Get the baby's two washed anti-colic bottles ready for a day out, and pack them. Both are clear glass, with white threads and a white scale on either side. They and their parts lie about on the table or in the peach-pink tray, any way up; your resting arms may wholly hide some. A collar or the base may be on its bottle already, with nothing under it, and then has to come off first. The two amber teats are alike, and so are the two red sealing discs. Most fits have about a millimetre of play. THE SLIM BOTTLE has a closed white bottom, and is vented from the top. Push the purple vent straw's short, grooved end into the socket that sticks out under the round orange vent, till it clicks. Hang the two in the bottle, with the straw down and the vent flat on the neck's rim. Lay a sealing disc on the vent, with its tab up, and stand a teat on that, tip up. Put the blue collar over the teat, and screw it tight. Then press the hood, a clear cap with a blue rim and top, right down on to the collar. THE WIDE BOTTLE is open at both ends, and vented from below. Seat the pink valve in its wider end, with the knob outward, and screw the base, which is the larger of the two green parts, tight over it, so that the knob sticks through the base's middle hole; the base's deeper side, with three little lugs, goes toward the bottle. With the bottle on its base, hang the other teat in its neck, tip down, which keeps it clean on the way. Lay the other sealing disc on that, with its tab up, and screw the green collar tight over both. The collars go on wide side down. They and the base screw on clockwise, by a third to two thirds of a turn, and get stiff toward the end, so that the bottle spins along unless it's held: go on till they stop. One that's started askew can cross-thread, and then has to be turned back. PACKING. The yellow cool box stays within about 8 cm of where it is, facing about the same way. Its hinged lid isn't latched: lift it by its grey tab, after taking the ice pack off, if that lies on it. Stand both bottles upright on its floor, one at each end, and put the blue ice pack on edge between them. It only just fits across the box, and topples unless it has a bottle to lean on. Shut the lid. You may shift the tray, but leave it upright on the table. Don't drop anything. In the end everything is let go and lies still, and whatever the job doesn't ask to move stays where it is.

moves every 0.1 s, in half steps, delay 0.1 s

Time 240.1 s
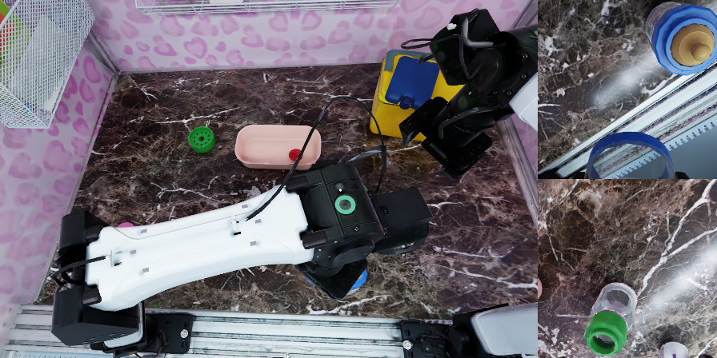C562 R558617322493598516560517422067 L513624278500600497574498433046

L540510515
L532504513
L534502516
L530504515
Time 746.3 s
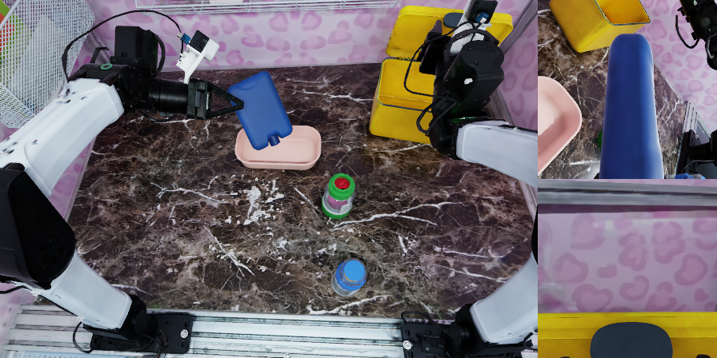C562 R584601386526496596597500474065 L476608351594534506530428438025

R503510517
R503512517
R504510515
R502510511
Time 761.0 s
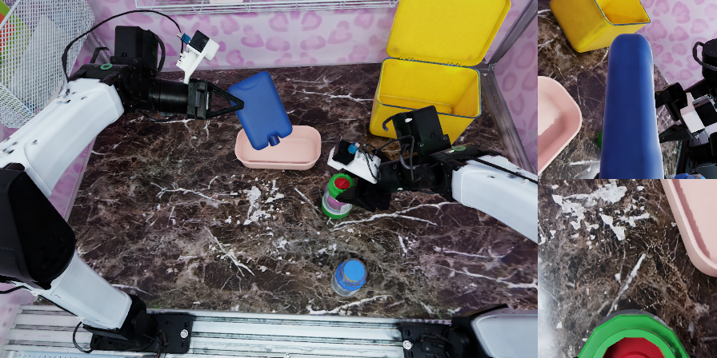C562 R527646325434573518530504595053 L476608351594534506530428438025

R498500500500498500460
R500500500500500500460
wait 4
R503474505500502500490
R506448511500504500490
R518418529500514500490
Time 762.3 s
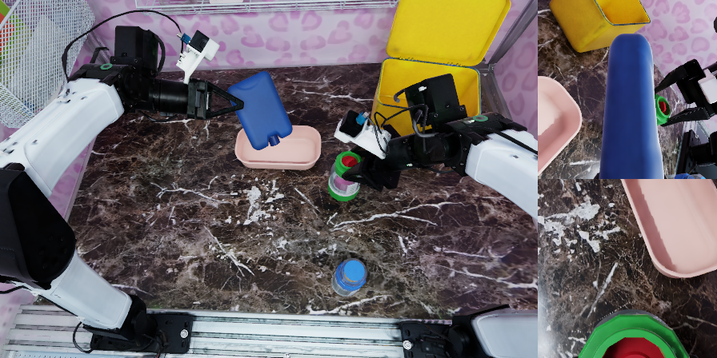C562 R532632333437574525540503592053 L476608351594534506530428438025

R558386582498544502490
R560392583496546501490
R562392583496548501490
R559406576498546502490
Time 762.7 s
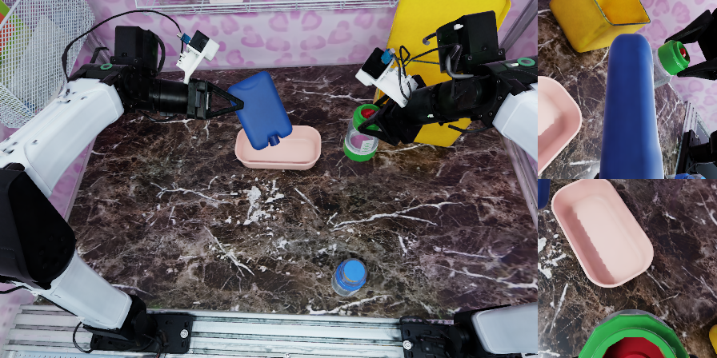C562 R540615348445574538559503581053 L476608351594534506530428438025

R556422568499542504490
R550442557499538504490
R553460561500538502490
R554468569504540503490
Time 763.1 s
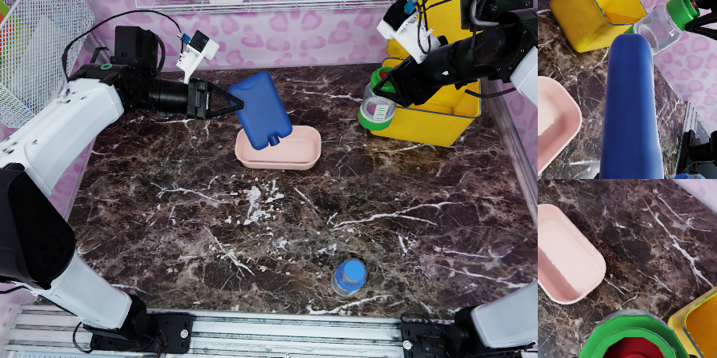C562 R547606359453575547574504568053 L476608351594534506530428438025

R552470569506538501490
R553476573508540501490
R556476580512540502490
R556476582514540500490
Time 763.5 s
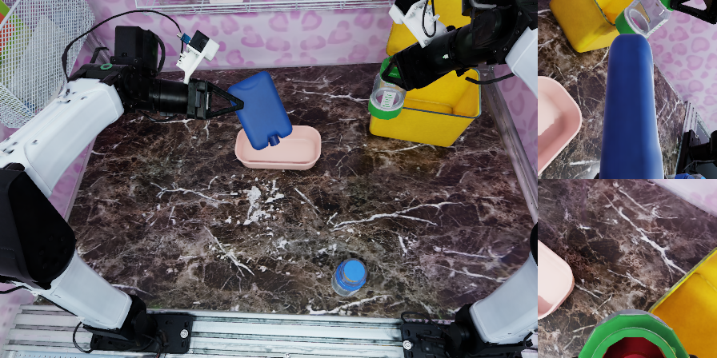C562 R554609367462578550584506554053 L476608351594534506530428438025

R559476588516542501490
R558472590518542499490
R555468588520540499490
R546464568520530499490
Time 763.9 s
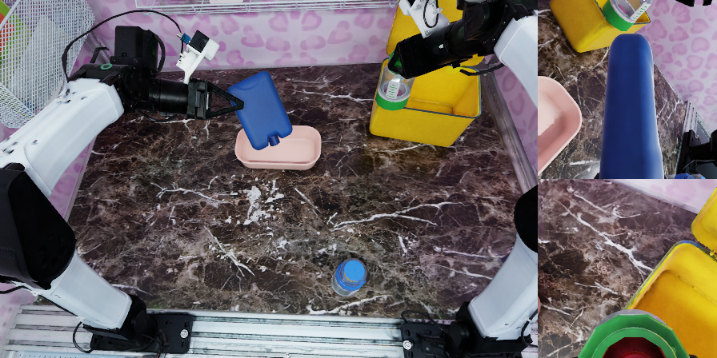C562 R560613377473579555592506538053 L476608351594534506530428438025

R543468560518528501490
R538468553518524501490
R536466554518522501490
R534460552520520499490
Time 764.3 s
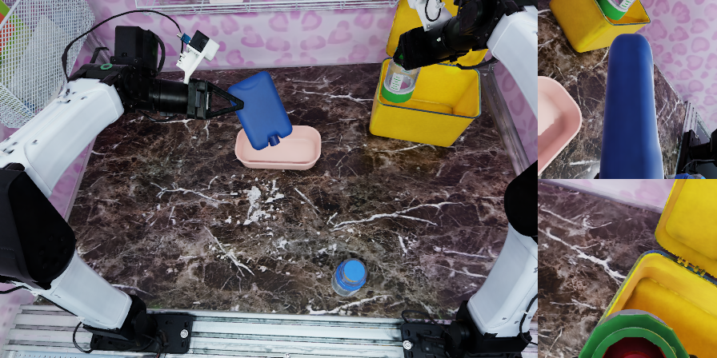C562 R565615383480580557596505527053 L476608351594534506530428438025

R531452548520518499490
R528448541520516499490
R526448539520514499490
R525454536518514499490
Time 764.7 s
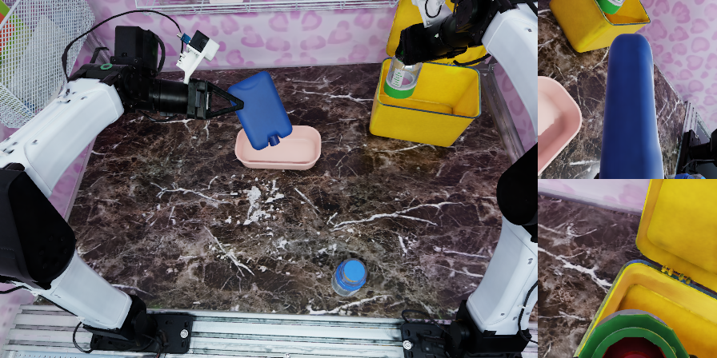C562 R567616387484579559598504521053 L476608351594534506530428438025

R526458537518514499490
R527458535518514499490
R524456528518512501490
R520452526518510501490
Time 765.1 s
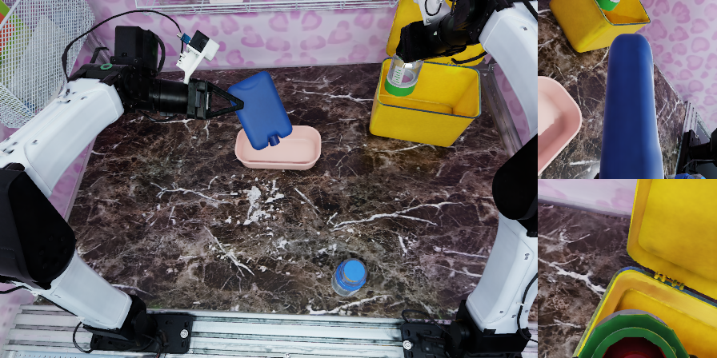C562 R568617389486579559598504518053 L476608351594534506530428438025

R518448525518508499490
R516448525518506499490
R515450523518506499490
R515454519516506501490
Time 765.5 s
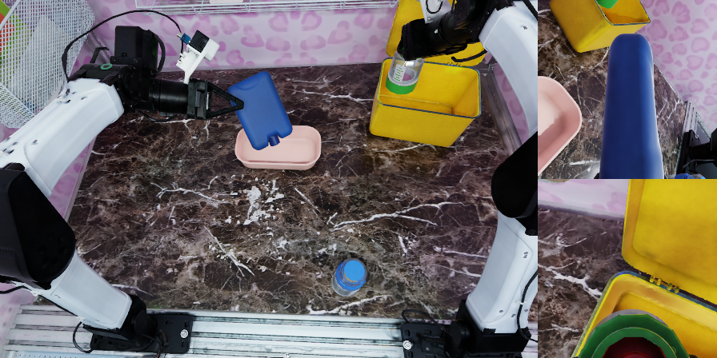C562 R569616390487579560599504517053 L476608351594534506530428438025

R514460516516504501490
R510464514514504500490
R505474509510502500490
R499480504506500499490
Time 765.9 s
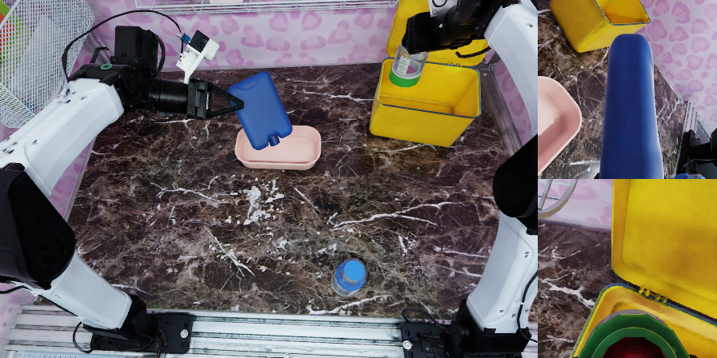C562 R571614392488576564599503514053 L476608351594534506530428438025

R498482500
R496486499
R496490497
R496492497
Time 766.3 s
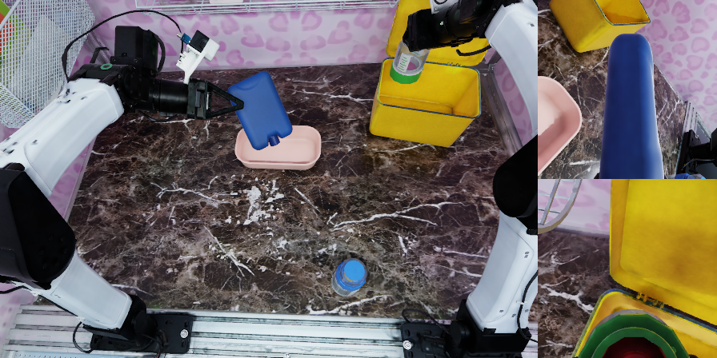C562 R571612393489575565599503514053 L476608351594534506530428438025

R498492498
R498492498
R498492498
R499494496
R501496496
R501496496
R501498496
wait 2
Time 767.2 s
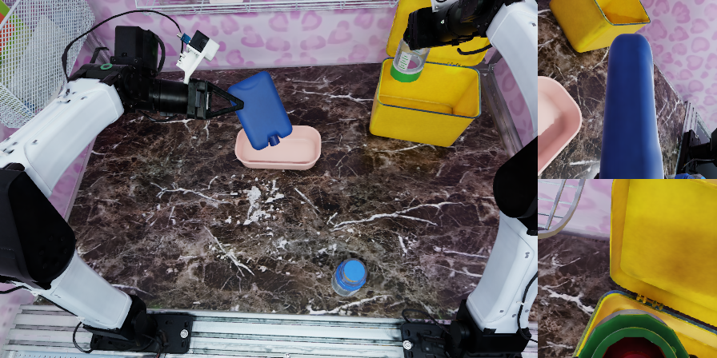C562 R571611393489574566599503514053 L476608351594534506530428438025

R500504498
R500506498
R500506498
R498508498
R497518495
R495528491498496500490
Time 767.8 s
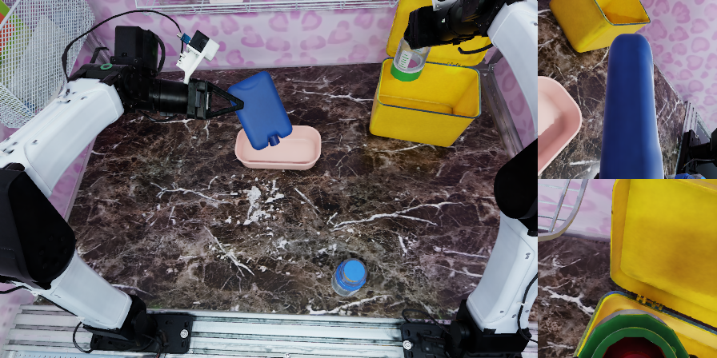C562 R571611393489574566599503514053 L476608351594534506530428438025

R497546491
R498556498
R497568506
R498576512508498501490
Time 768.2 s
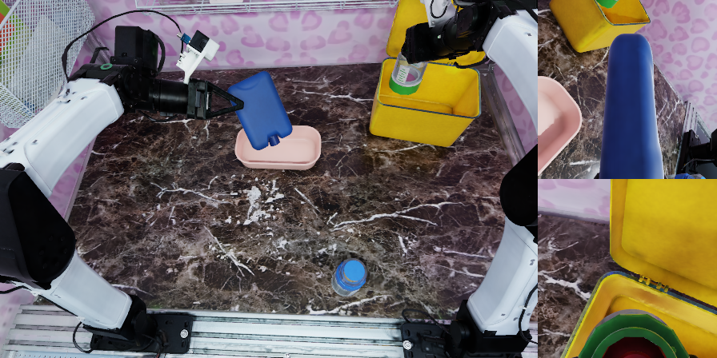C562 R571619390489577563599503515053 L476608351594534506530428438025

R497552516508498501490
R499542518510498502490
R496532522512498502490
R497544516510498502490
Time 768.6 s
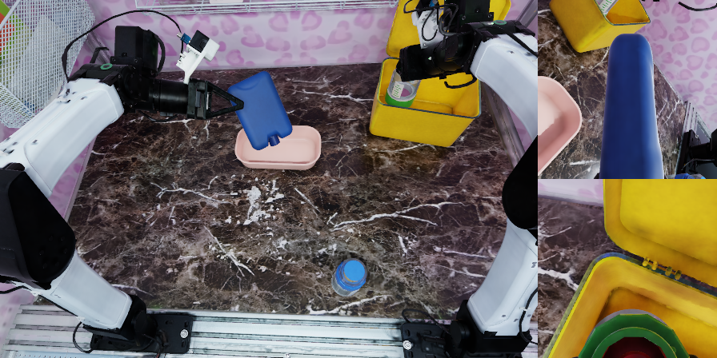C562 R571629389489577563599503515053 L476608351594534506530428438025

R496544510506498501490
R496536510
R496528514506498501490
R496528512
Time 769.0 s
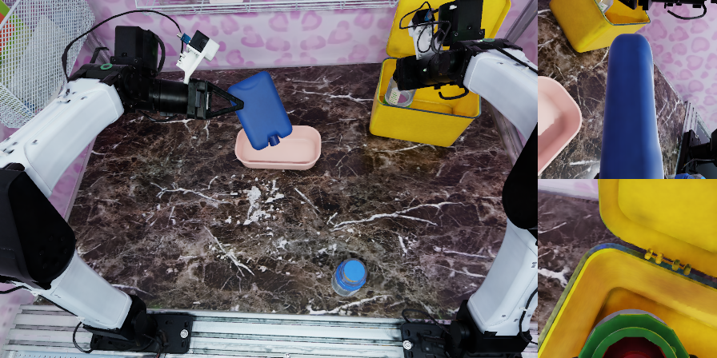C562 R571635389489576564599502515053 L476608351594534506530428438025

R496530510
R497536508
R497534506
R497536506
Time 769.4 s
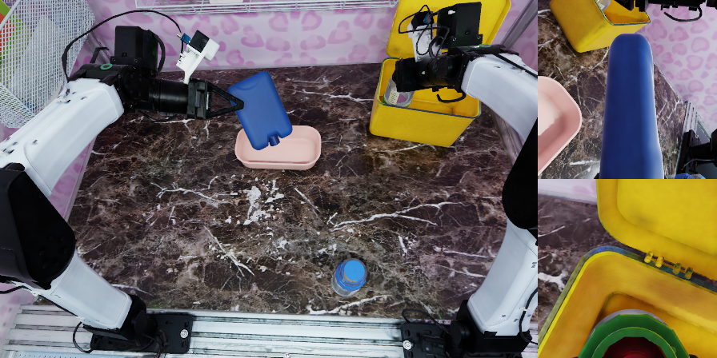C562 R571636390489574566599502515053 L476608351594534506530428438025

R497540504
R497538504
R497536504
R497532504
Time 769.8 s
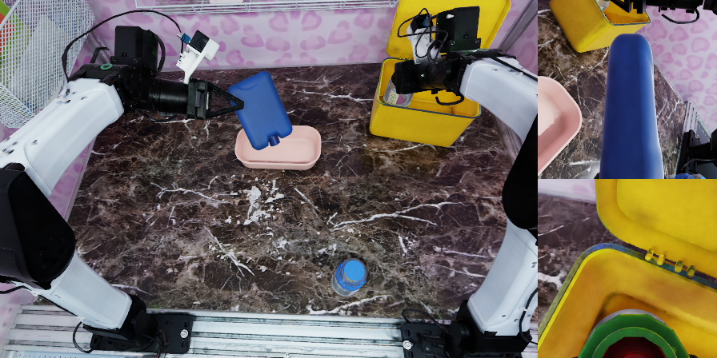C562 R571638390489574567599502515053 L476608351594534506530428438025

R497532504
R497532504
R498530502
R498524500
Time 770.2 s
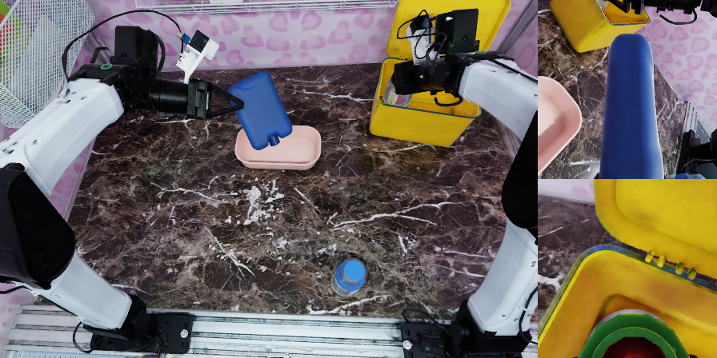C562 R571639391489573567599502515053 L476608351594534506530428438025

R498514498
hold
hold
hold
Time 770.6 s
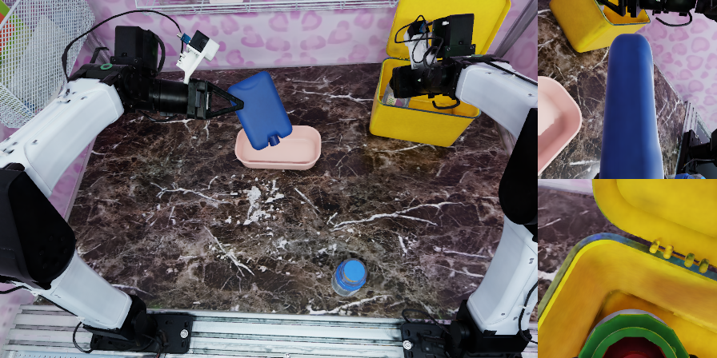C562 R571642391488574566599502515053 L476608351594534506530428438025

R500502500
R500504500
R500508500
R500512498
R500516498
R500516498
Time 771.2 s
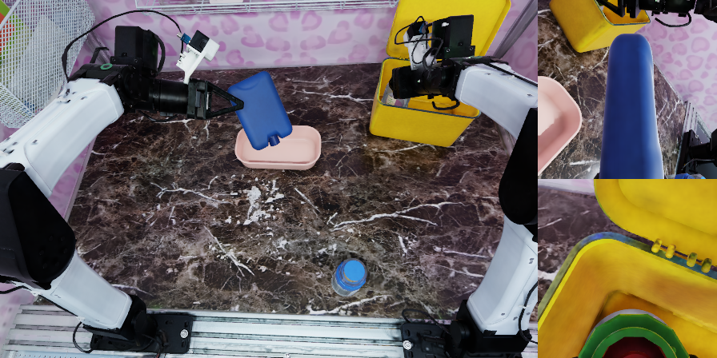C562 R571642391488574566599502515053 L476608351594534506530428438025

R500514500
R500514500
R500516500
R500518498
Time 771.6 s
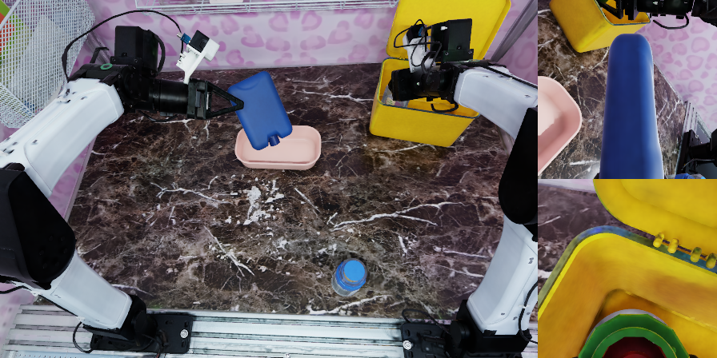C562 R571643391488574566599502516053 L476608351594534506530428438025

R501522496
R501526494
R501528492
R502532490494502499490
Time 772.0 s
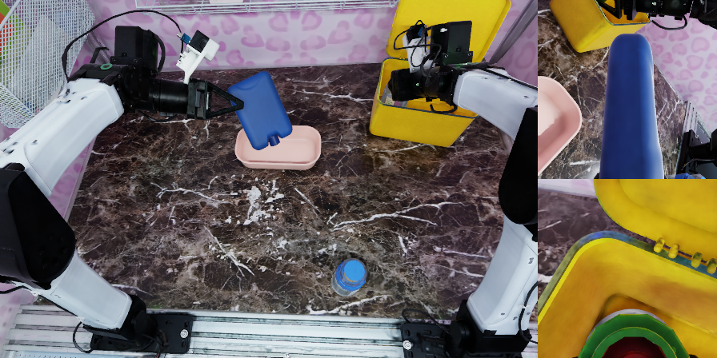C562 R571644391487572568599502516053 L476608351594534506530428438025

R502532490492502499490
R500500500500500500490
R500500500
hold
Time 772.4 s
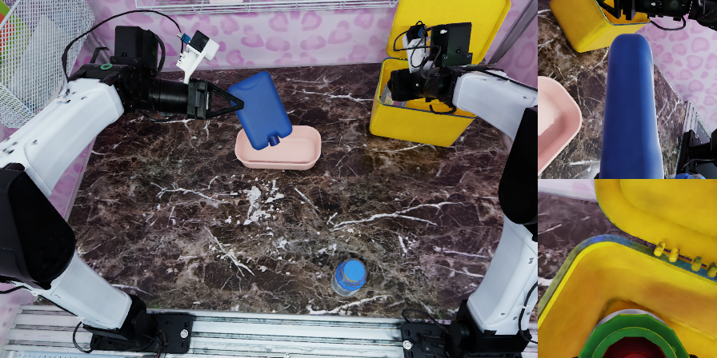C562 R571644392487571569599502516053 L476608351594534506530428438025

hold
R500502500500500500514
R500500500500500500514
R500502500500500500513
R501506496
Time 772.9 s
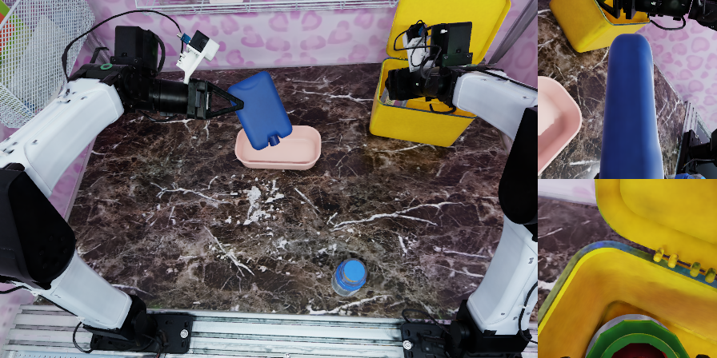C562 R571643392487570570599502516065 L476608351594534506530428438025

R501508494
R501508494
R501508494
R501508494
R501508494
R501508494
R501508494
R501506496
R501504496
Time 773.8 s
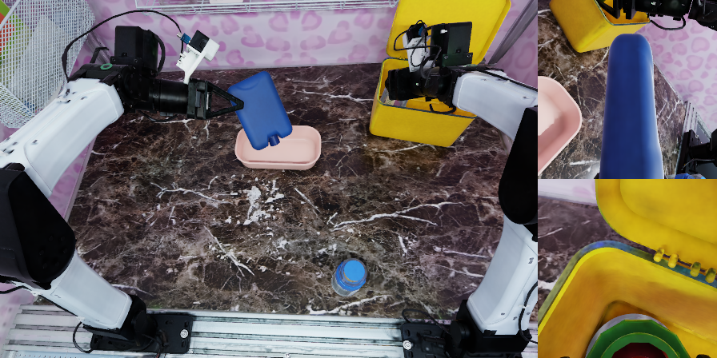C562 R571643392487570570599502516065 L476608351594534506530428438025

R500504498
hold
hold
R503478484
R505454468
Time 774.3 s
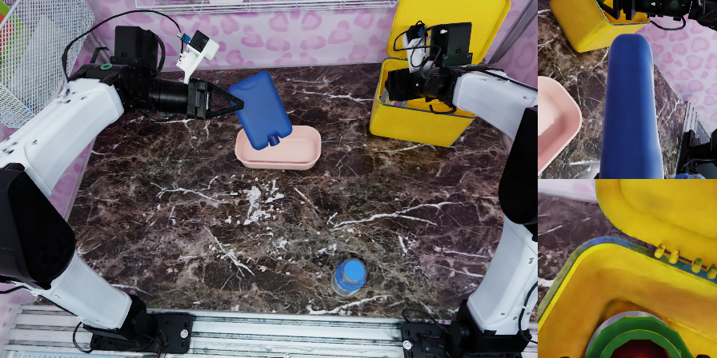C562 R571644392487571569599502516065 L476608351594534506530428438025

R505424454
R504388450
R499376445506492499500
R494390438504486499500
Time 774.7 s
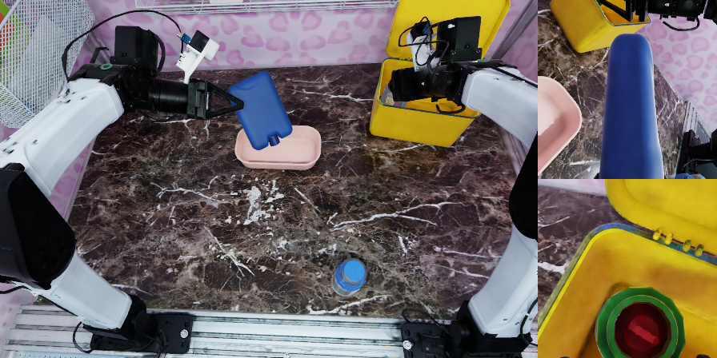C562 R570636386487572568599502517065 L476608351594534506530428438025

R491428442500482500500
R490458450498484500500
R491480458498484500500
R492488464498486500500
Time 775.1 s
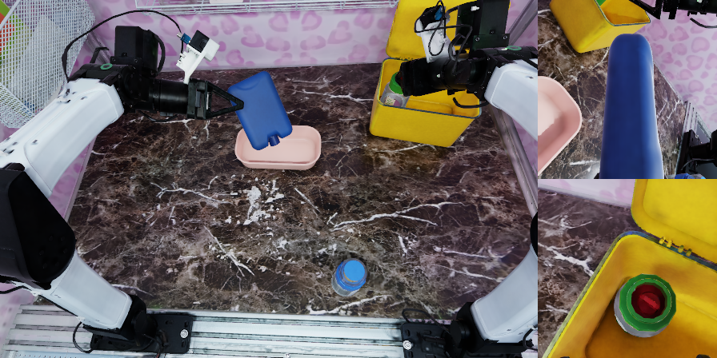C562 R569626379483572567597501524065 L476608351594534506530428438025

R493482470502488500500
R494472475504490501500
R494466477506490501500
R494464477506490501500
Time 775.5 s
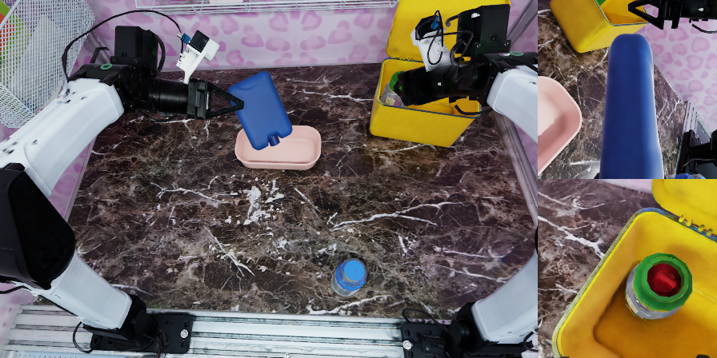C562 R568627375479574564596502529065 L476608351594534506530428438025

R497470481506492501500
R498474486506496501500
R500476490
R501476492
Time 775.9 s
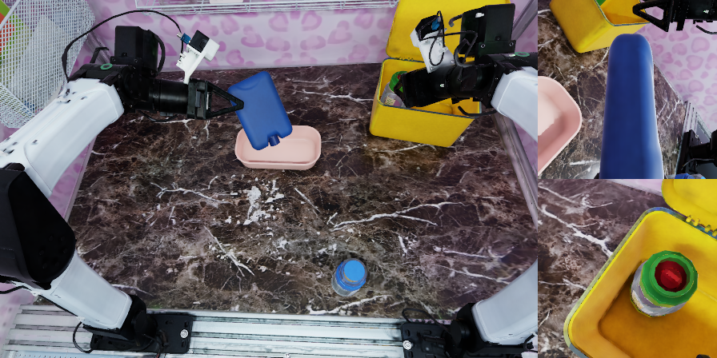C562 R567626373477574563595502532065 L476608351594534506530428438025

R501474494506498501500
R501472496506498501500
R501476496
R500484498
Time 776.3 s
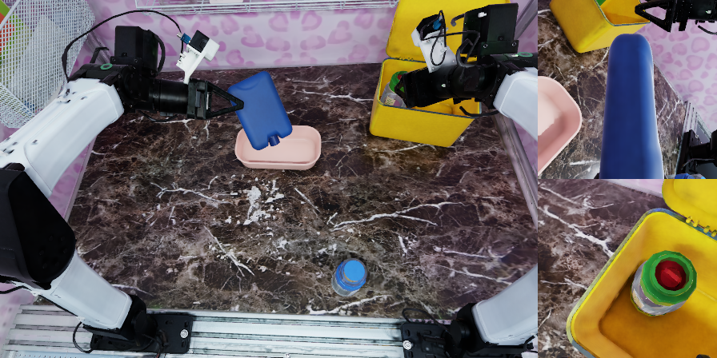C562 R567625372477573564594501533065 L476608351594534506530428438025

R500494500
hold
hold
R490502472500488500517
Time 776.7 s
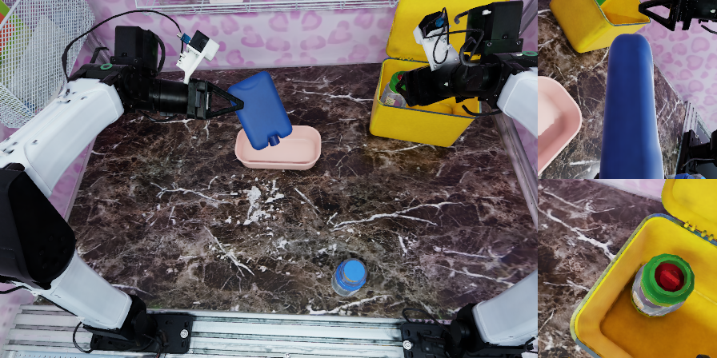C562 R567623372476572565594501533065 L476608351594534506530428438025

R481504444498476498517
R476504433498472498509
R471502428499466496500
R468506424499462496500
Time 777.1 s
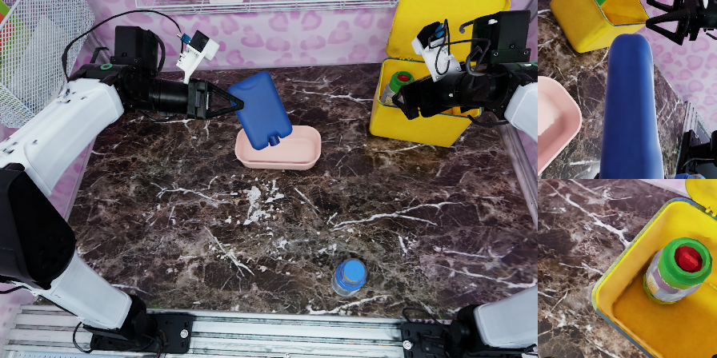C562 R565623365471573562591501542082 L476608351594534506530428438025

R471514428494464497500
R470516422494462497500
R467516418494460497500
R468518422494462497500
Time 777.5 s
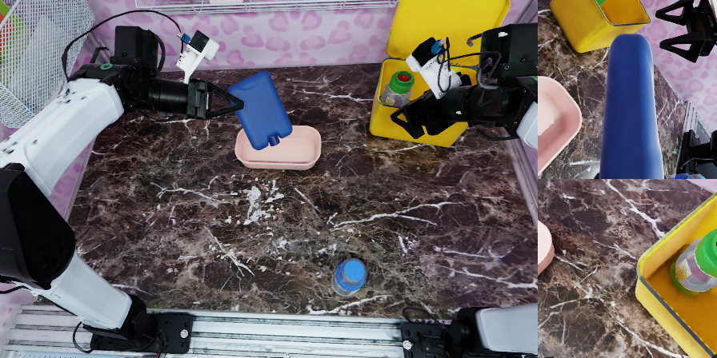C562 R562623354462574556582499557082 L476608351594534506530428438025

R467516418492460497500
R465518415492458497500
R468520420492464499500
R467522414492462499500
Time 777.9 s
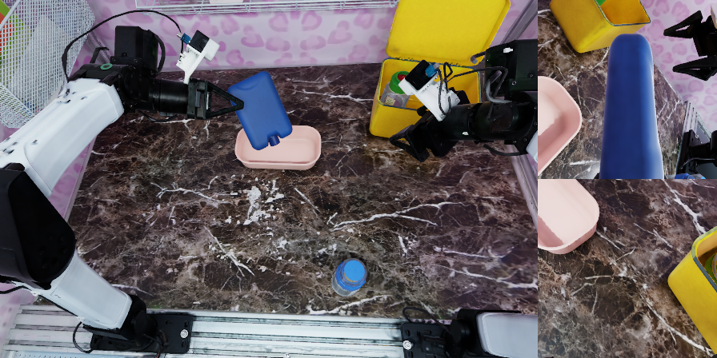C562 R558623343454575548570498571082 L476608351594534506530428438025

R464520409492460499500
R467518418490462498500
R466518411490460498500
R462520407490458498500
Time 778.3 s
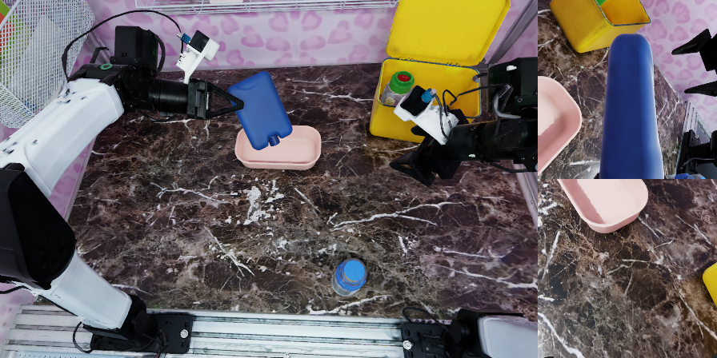C562 R554624332448576539558497582082 L476608351594534506530428438025

R462522411488460498500
R462520407488458498500
R463520403488458498500
R466520409488462498500
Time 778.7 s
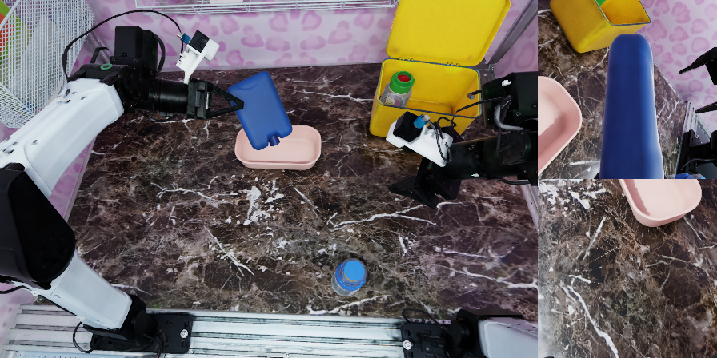C562 R550625321444578528541497591082 L476608351594534506530428438025

R465518403488460498500
R465518401486460500500
R470520408486464500500
R469518404484462499500
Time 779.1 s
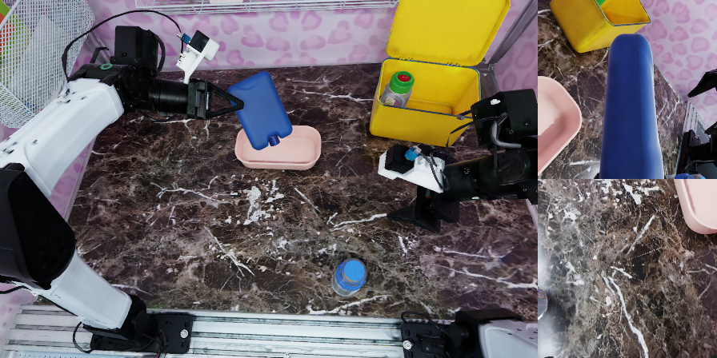C562 R545625309441579517523496597082 L476608351594534506530428438025

R469518402486460498500
R470516408484464497500
R474522409484466497500
R479526416484468497500
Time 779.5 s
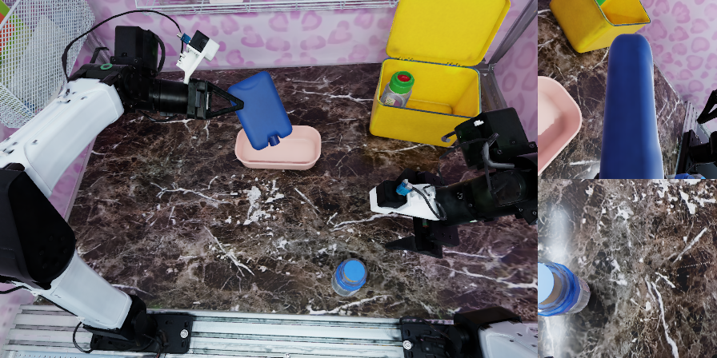C562 R541626298441580505505497600082 L476608351594534506530428438025

R481530420484472497500
R487522441486480498500
R491524454486484498500
R494526461488488498500
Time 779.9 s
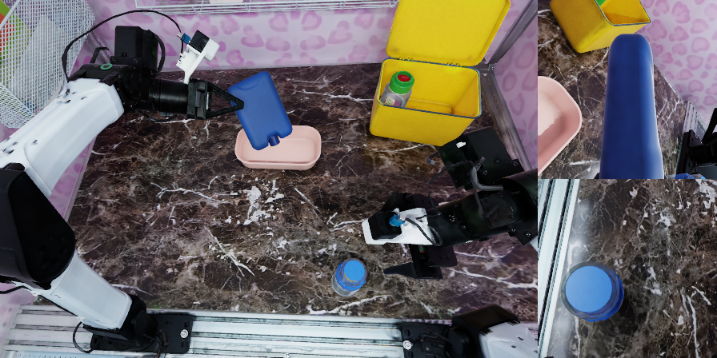C562 R538629289442581496491498600082 L476608351594534506530428438025

R494530461486488498500
R494526465488490498500
R492520472490492498500
R493522479492494499500
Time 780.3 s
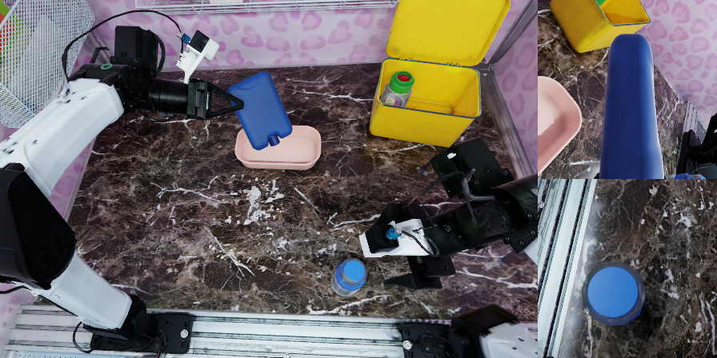C562 R537632285443581491486501599082 L476608351594534506530428438025

R497524483492496499500
R498526486492498499500
R498524488492498499500
R498518488494498499500
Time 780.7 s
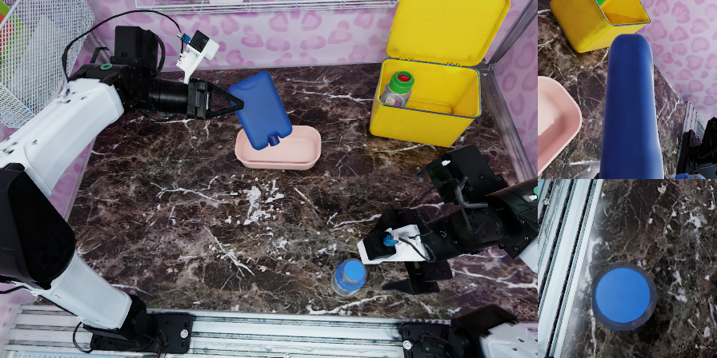C562 R536634283443581490485501599082 L476608351594534506530428438025

R498512489494498499500
R498508489492498499500
R498508489492498499500
R498510488492498499500
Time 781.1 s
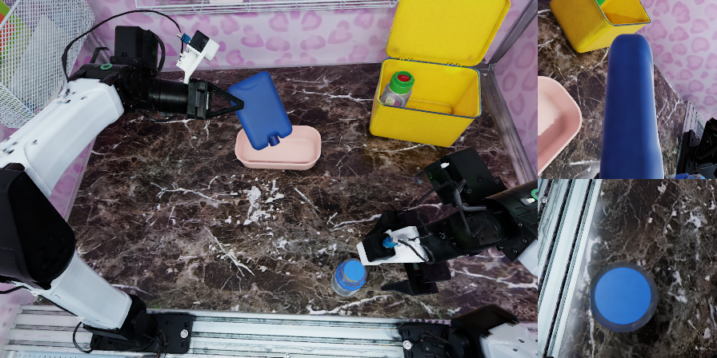C562 R536635283443581491484500599082 L476608351594534506530428438025

R498510488490498498500
R500508490492498499500
R499506492492500499500
R501504492
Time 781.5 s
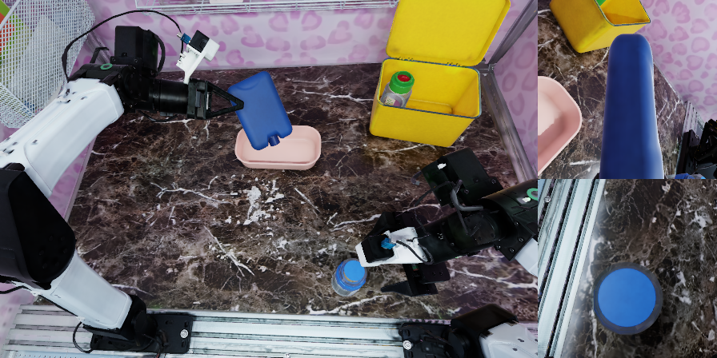C562 R536636283443581489483502599082 L476608351594534506530428438025

R501502492
R501502494
R501500496
hold
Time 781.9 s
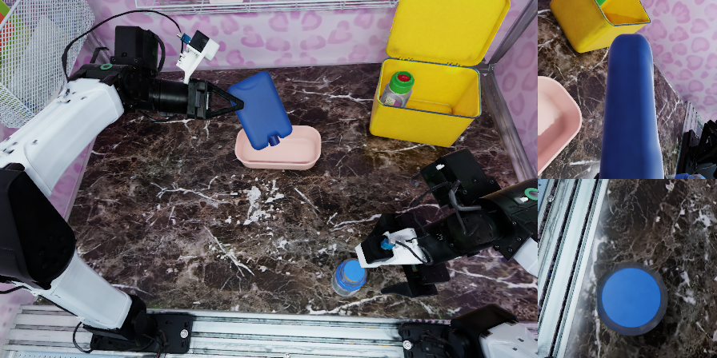C562 R536636282443581487483503599082 L476608351594534506530428438025

hold
hold
hold
hold
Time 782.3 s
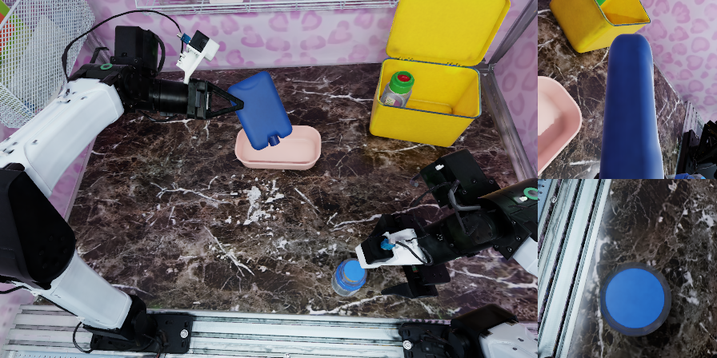C562 R536636282443581487483504598082 L476608351594534506530428438025

R488516500
R478532496
R472542498
R470538507506502501500
R473526518510504502500
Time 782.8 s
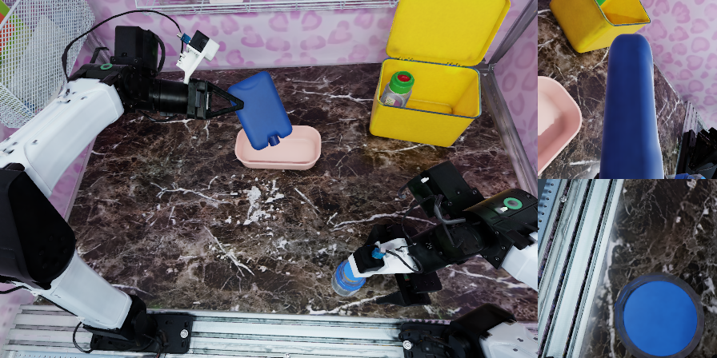C562 R534642278444581482481509598082 L476608351594534506530428438025

R474522522512506502500
R478520523510506500500
R482520521510506500500
R486516522511504498500
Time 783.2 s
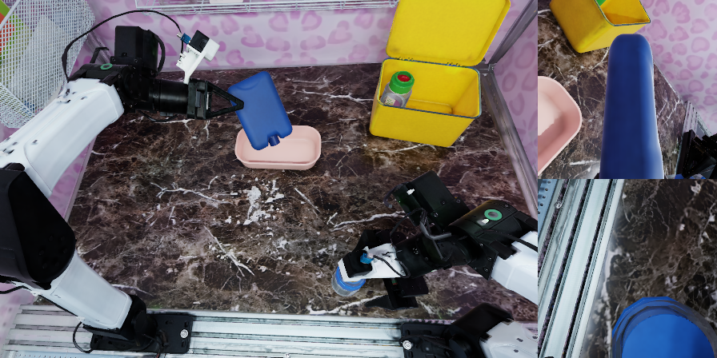C562 R530645278443580482482509598082 L476608351594534506530428438025

R489516520511504498500
R489516518511504498500
R491516517511504498500
R491514519511502498500
